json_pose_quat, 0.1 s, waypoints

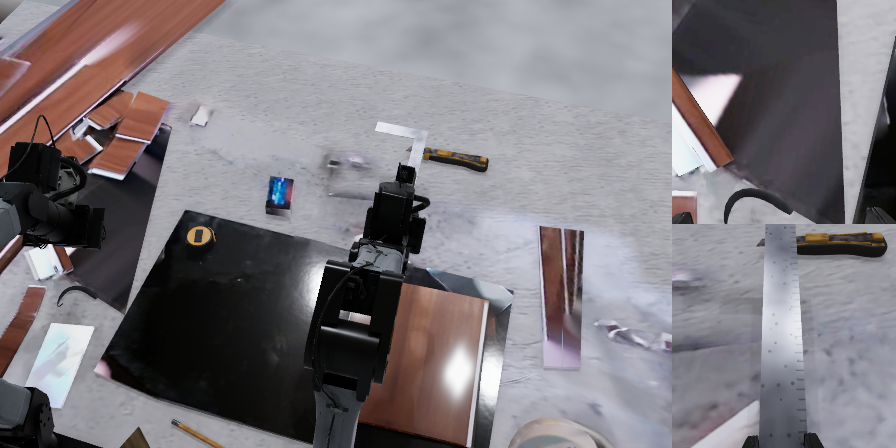R 555 -205 94, 82 3 -57, 3 -100 0, 22. L 327 312 139, 44 13 -89, 25 -97 -1, 82. Camera -194 -309 1035, 59 18 -79, 29 -96 0
{"right": {"position": [0.555, -0.205, 0.094], "rotation": [0.008, -0.885, -0.011, -0.465], "gripper": 0.022}, "left": {"position": [0.327, 0.312, 0.139], "rotation": [0.037, -0.964, -0.121, -0.233], "gripper": 0.082}}

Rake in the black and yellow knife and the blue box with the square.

{"right": {"position": [0.566, -0.236, 0.098], "rotation": [0.013, -0.884, -0.020, -0.467], "gripper": 0.000}, "left": {"position": [0.327, 0.312, 0.138], "rotation": [0.035, -0.964, -0.119, -0.233]}}
